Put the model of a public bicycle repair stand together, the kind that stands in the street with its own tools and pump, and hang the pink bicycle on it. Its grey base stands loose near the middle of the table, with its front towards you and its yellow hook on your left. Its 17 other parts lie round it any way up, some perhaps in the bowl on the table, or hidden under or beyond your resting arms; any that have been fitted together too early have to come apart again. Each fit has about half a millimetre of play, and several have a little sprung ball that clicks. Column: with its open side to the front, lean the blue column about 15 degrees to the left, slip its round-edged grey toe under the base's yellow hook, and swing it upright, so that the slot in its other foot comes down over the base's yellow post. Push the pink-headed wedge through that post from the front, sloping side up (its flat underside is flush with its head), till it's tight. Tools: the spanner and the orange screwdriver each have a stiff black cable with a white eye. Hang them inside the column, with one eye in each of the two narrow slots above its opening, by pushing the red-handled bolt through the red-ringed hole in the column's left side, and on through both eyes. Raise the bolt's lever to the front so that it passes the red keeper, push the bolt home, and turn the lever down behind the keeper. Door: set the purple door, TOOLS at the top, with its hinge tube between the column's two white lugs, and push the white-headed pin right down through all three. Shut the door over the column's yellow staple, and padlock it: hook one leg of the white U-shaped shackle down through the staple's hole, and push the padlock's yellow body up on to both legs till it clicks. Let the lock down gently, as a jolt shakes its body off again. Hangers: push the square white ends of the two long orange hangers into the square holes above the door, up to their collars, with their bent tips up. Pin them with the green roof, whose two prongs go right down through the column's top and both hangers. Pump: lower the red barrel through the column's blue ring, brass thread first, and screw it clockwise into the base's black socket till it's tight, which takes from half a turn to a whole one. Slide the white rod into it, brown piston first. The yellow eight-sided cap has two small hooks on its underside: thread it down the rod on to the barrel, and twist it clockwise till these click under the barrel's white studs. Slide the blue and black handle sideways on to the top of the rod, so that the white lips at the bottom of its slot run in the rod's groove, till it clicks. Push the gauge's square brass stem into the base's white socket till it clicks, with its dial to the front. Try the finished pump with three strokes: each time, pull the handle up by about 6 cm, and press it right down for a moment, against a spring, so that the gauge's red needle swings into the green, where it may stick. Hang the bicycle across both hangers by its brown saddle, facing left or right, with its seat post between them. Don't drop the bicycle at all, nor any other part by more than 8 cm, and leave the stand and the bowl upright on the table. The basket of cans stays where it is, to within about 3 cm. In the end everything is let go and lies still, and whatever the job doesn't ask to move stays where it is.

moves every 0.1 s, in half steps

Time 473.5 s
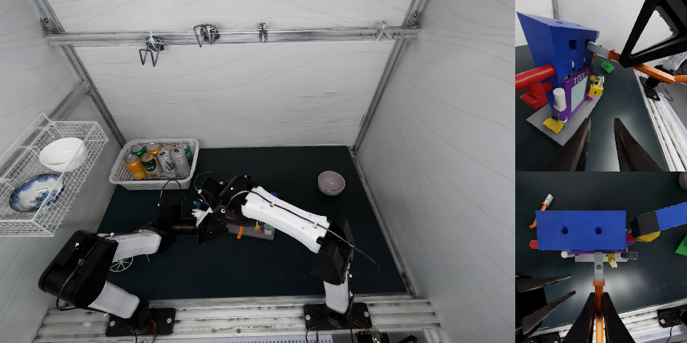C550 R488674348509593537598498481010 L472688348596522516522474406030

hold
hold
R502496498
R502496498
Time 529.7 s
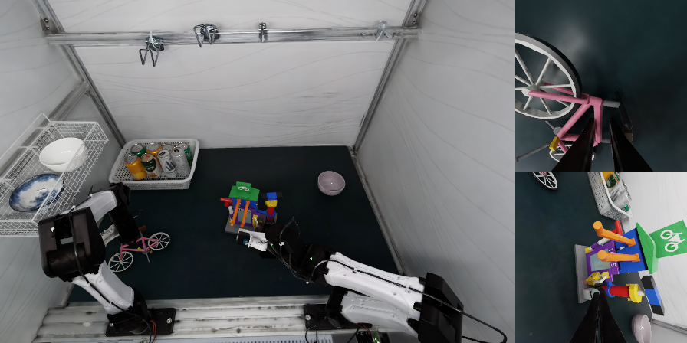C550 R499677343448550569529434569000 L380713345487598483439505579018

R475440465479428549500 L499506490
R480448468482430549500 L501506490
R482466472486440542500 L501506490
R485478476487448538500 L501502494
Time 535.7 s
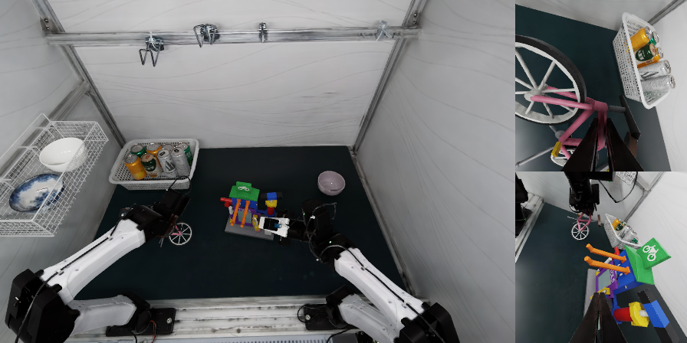C550 R500670343415534540521454586000 L415679354453565560524444580009

L556430509575512506492
L561426500577512500492
L569430488575514490492
L576434477574518484492
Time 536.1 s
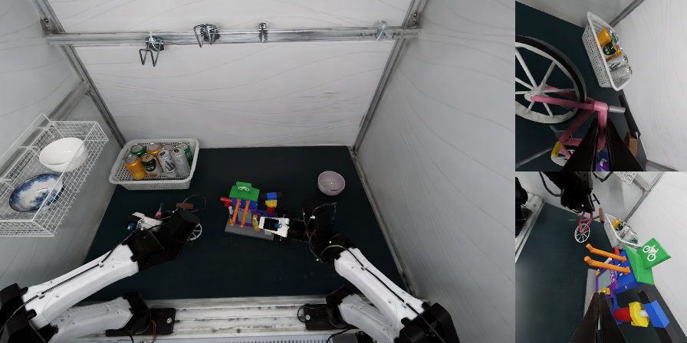C550 R500670343415534540521454586000 L425671352462544581534425557009

L582442467567522475492
L587450458560526469492
L592460451550530465492
L593470445541534462492
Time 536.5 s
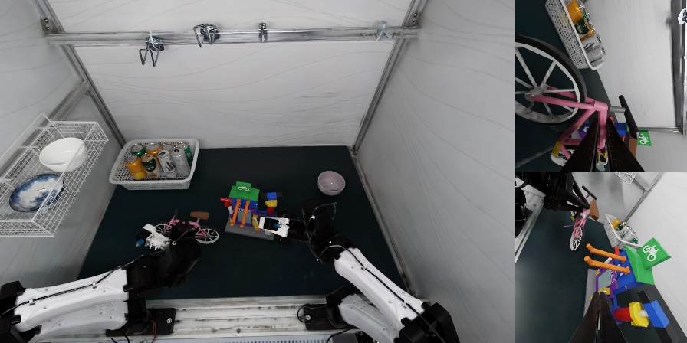C550 R500670343415534540521454586000 L443667342489521597535410524009

L597478440531538459492
L599480440525540458492
L597482442520540455492
L597486444516540453492
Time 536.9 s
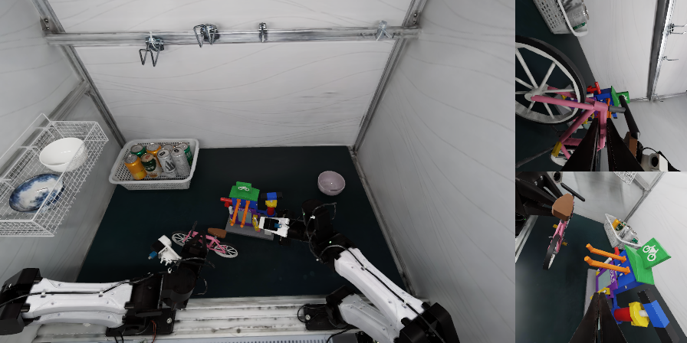C550 R500670343415534540521454586000 L459667331516511598527404506009

L583494460514530456492
L573496474510524456492
L550502495508512458492
L532504510507504461492
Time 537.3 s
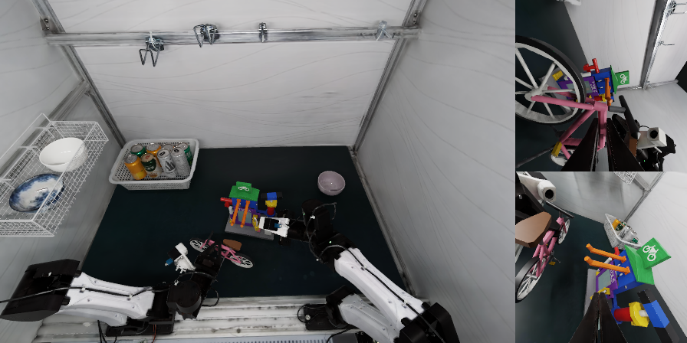C550 R500670343415534540521454586000 L470673327527506596521402500009

L513498524505496461492
L503500534504494467492
L493496537504492473492
L494496533503496477492
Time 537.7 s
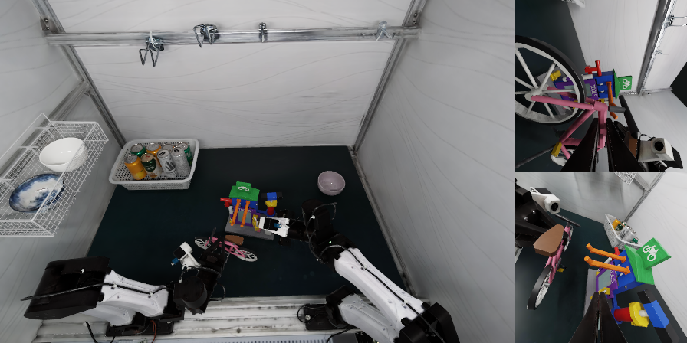C550 R500670343415534540521454586000 L471675332522503598514401500009

L495494525503498481492
L497492519504500483492
L500492512502502486492
L501492506502504488492
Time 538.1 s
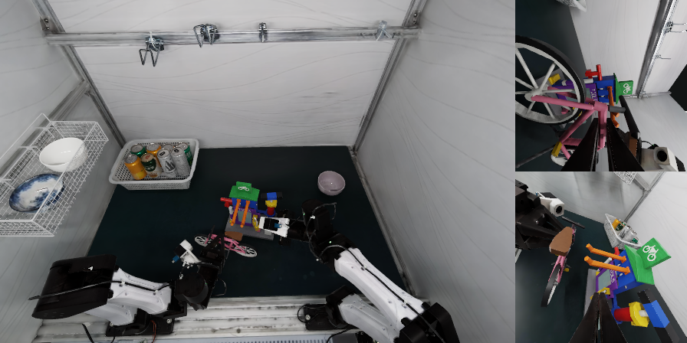C550 R500670343415534540521454586000 L470676334520502598512401500009

L503492504502504488492
L503492504502504488492
L501492504502504488492
L501492504502504488492
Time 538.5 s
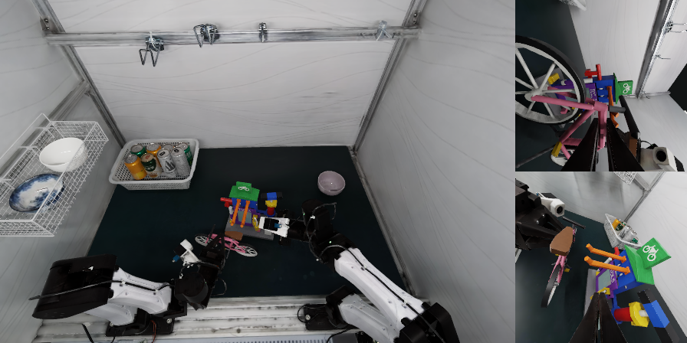C550 R500670343415534540521454586000 L470675334520502598511401500009

L500492502503504490492
L500494500501502492492
L498496500501502494492
hold
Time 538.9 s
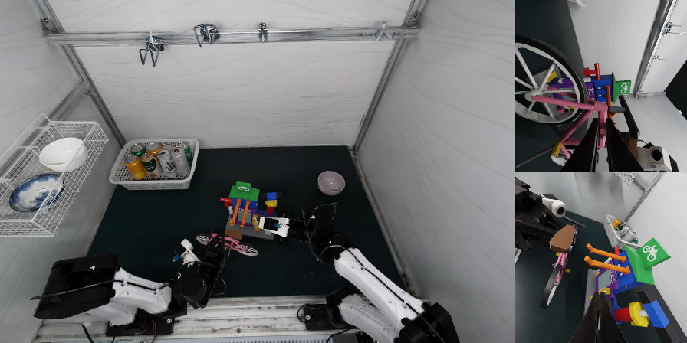C550 R500670343415534540521454586000 L470675335522501598508400499009

hold
hold
hold
hold
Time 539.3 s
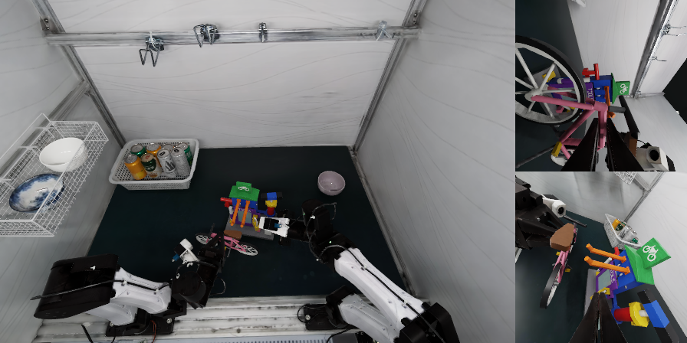C550 R500670343415534540521453586000 L470674335522500598506400499009

hold
L505500503
L509498505500502500492
L512500514
L515498522
L516496528
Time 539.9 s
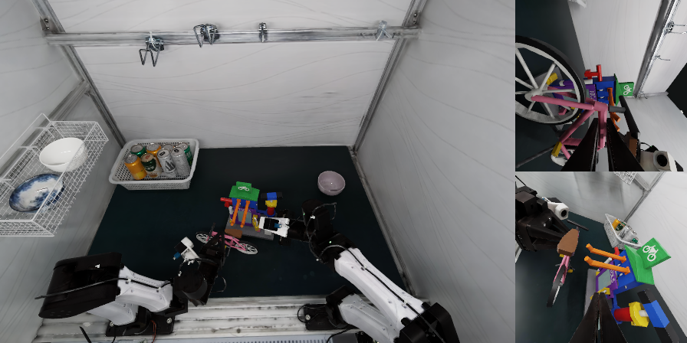C550 R500670343415534540521453586000 L470676337521501598509400499009

L520488532
L520486532503502494492
L520486532503502494492
L518484532503502494492
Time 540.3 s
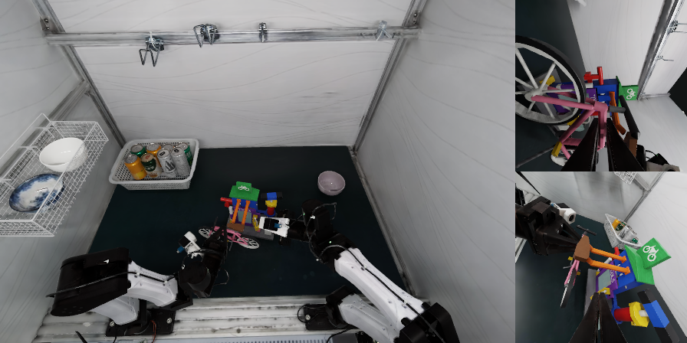C550 R500670343415534540521453586000 L471677342521501598509400499009

L517480532503502494492
L513486535501498496492
L514488528
L515492524
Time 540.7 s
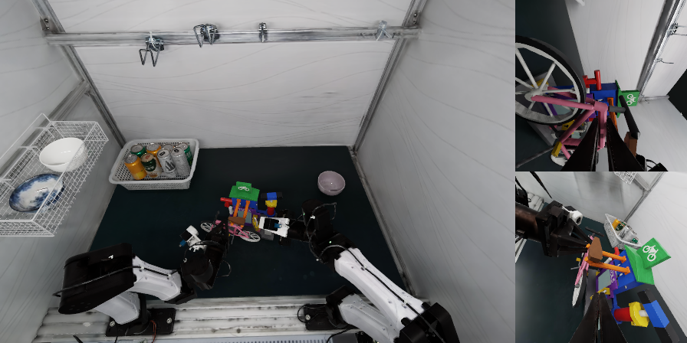C550 R500670343415534540521453586000 L472676347520500598507400499009

L513496522501500496492
L513502518
L512502514501500494492
L510496511503500492492
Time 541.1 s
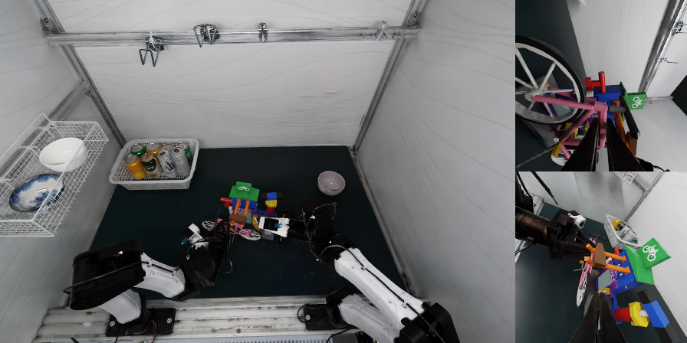C550 R500670343415534540521453586000 L473678350520501598508400499009

L509498507501500494492
L507500505
L507502505
L507502505
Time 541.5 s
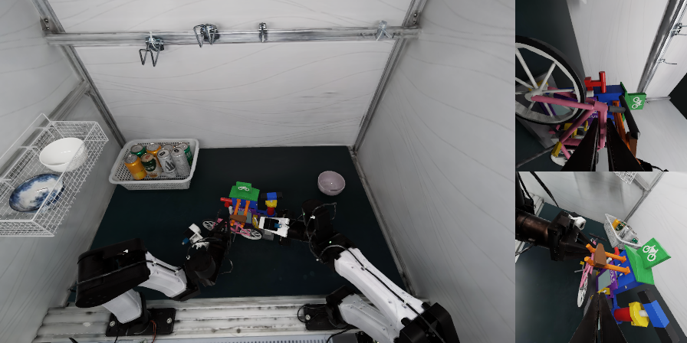C550 R500670343415534540521453586000 L473678350520500598506400499009

L507502505
L505502505
L505500503
L505502503
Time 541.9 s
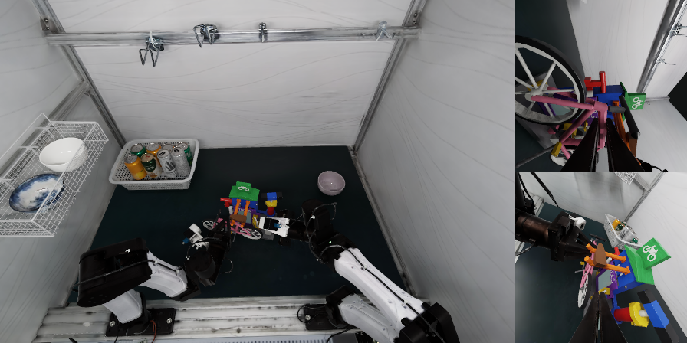C550 R500670343415534540521453586000 L473678350520499598506400498009

L505502503
L505500503
L505502503
hold
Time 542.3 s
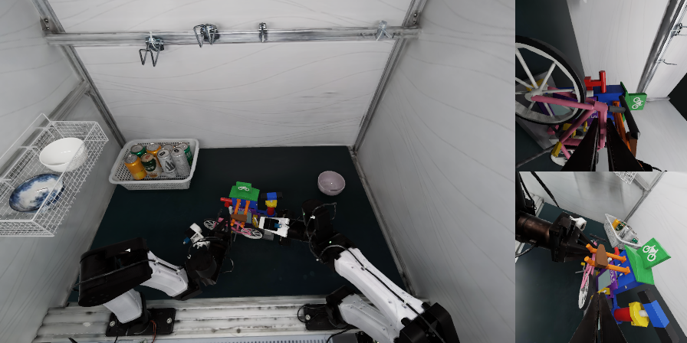C550 R500670343415534540521453586000 L474678351520500598505400499009

hold
hold
hold
L500502500500500502514
L500500500500500502511
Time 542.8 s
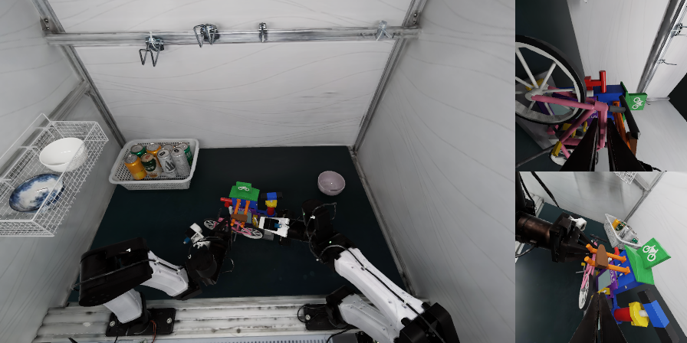C550 R500670343415534540521453586000 L474678351520500598505400499015

L500500500500500502509
hold
hold
hold
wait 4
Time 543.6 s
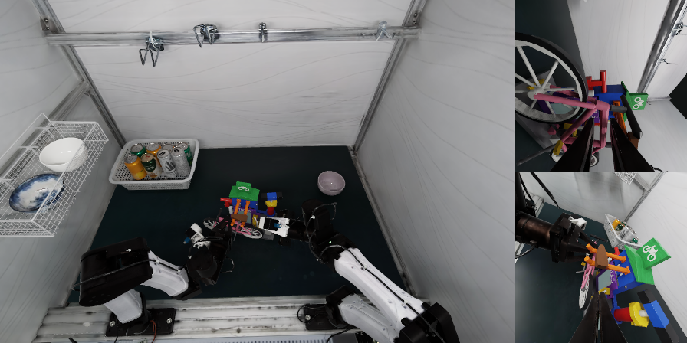C550 R500670343415534540521453586000 L474679351520500598506400499020

R507506489495496497500 L495498495
R511514478491494495500 L490498489500496500500
R524510468491492495540 L485500480
R536506465494492497540 L480500468500494500500
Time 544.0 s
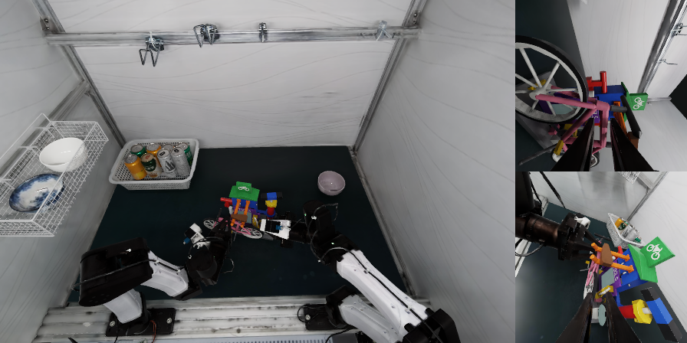C550 R502670341415536538519455587028 L473679350519500598507400499020

R546500465496494499532 L478502455498494502500
R547500461494492499510 L474500445498492502500
R544500466496494499505 L468498440499492506500
R543496472496496501500 L461500437497494508500
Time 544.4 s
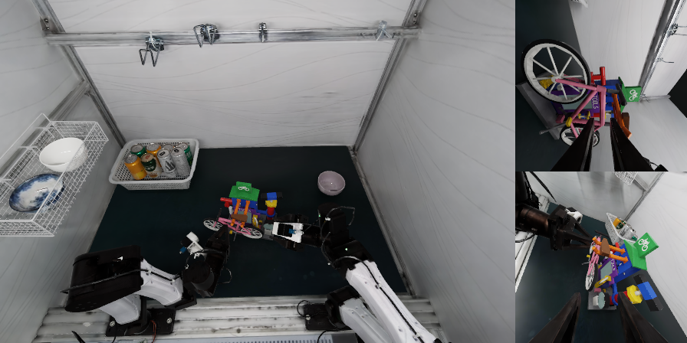C550 R510668338415535540521453586048 L472678341519501598508400499020

R533494479498498502500 L455490438499496506500
R524494487500498502500 L453480440500498500500
R511500488 L461480453500498498529
R505502491498494500500 L469486464500498498529
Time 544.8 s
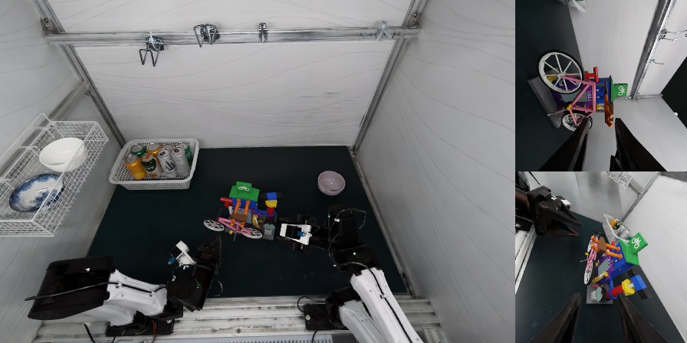C550 R514666336415533542522451584048 L467673333520499598504400498040

R501504492496494501500 L479500481498498502515
R501504494 L484510490499498506500
R499506496 L487514494499498508500
R500506498 L489512493499498506500
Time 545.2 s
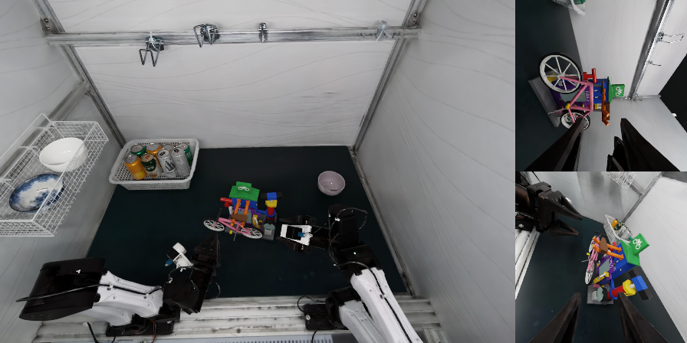C550 R514666336415533540521452585048 L466672331519499598504400498048

R500506498 L491512493
R500504498 L491510493
L494508497
L496504499
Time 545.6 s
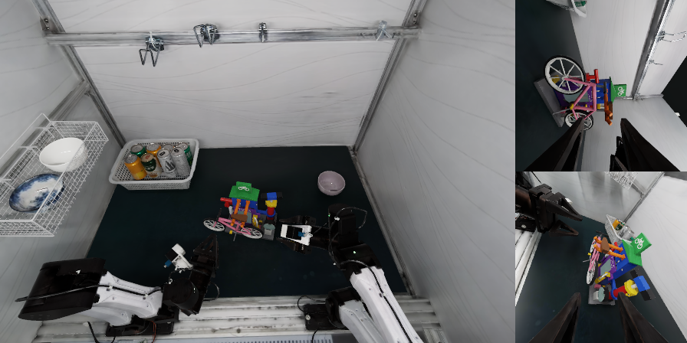C550 R514666335414534539520453586048 L465673331519500598507400499048

hold
hold
hold
hold
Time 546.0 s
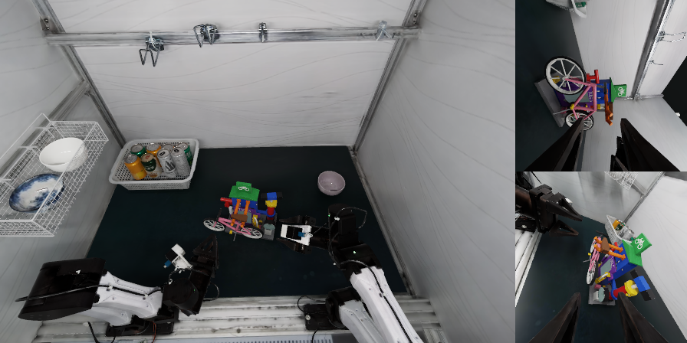C550 R514666335414534539520453586048 L465674331519500598507400499048

hold
hold
hold
hold
